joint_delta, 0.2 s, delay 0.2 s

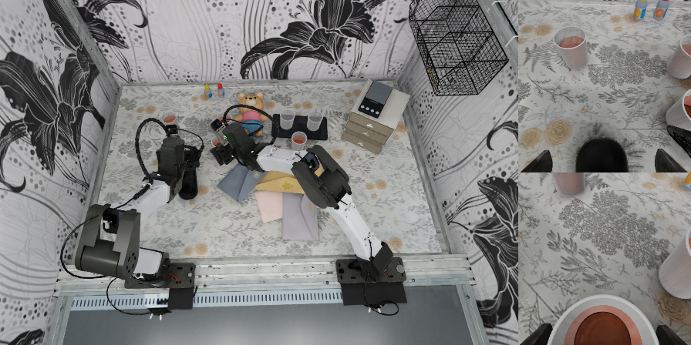R joints 46 140 98 5 1 1, 445 148 34, 57 57 -60, 71 -70 1, 76. L joints -12 81 35 8 -13 -12, 376 264 112, 80 7 -59, 9 -100 0, 76. Camera -166 21 995, 46 -1 -89, -3 -100 0

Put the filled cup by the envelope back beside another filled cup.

R487313341474505505501 L485503513487489492501
